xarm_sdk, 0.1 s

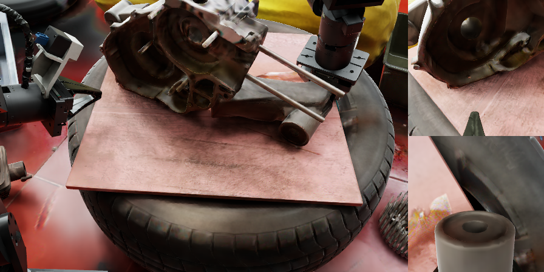R 394 -188 238, 22 -15 -96, -52 -86 2, 49. L 320 215 270, 60 -72 -35, -77 -64 -1, 0. Camera -153 34 694, 68 0 -74, 2 -100 2
right.set_servo_cartesian([393.7, -187.6, 238.4, 179.0, -15.8, -30.9])
right.set_gripper_position(444)
left.set_servo_cartesian([319.8, 214.9, 270.5, -178.6, -69.4, -51.4])
left.set_gripper_position(0)

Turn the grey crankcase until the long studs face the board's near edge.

right.set_servo_cartesian([393.6, -187.6, 238.6, 179.0, -15.8, -30.9])
right.set_gripper_position(374)
left.set_servo_cartesian([326.3, 206.2, 276.5, -176.6, -72.5, -49.4])
